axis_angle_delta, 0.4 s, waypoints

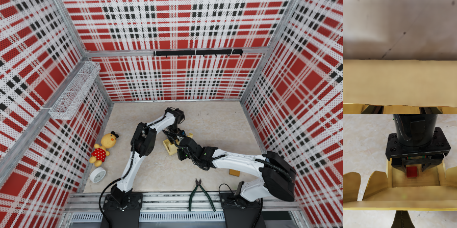R 246 -1 128, 57 43 -70, 46 -87 -17, 0. L 339 21 29, -24 -12 -96, 45 -89 0, 47. Camera -123 35 884, 64 1 -77, 0 -100 -2

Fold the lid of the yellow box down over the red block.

right position: 0.0 0.0 0.0; rotation: 0.86 -0.18 -0.48 0.2
left position: 0.6 1.1 5.8; rotation: -0.90 -0.44 0.06 4.3; gripper: 0.5
